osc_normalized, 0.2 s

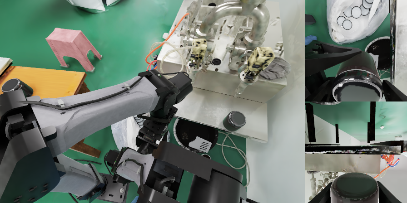R 224 45 37, 90 -29 -32, 31 95 1, 62. L 227 39 78, 0 1 -100, 92 -39 -1, 80. Camera 51 -1 582, 47 15 -87, 16 -98 -8

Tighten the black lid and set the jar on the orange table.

[0.000, 0.001, 0.004, 0.000, 0.000, 0.000, 0.00, 0.000, 0.000, 0.000, 0.000, 0.000, 0.000, -0.74]
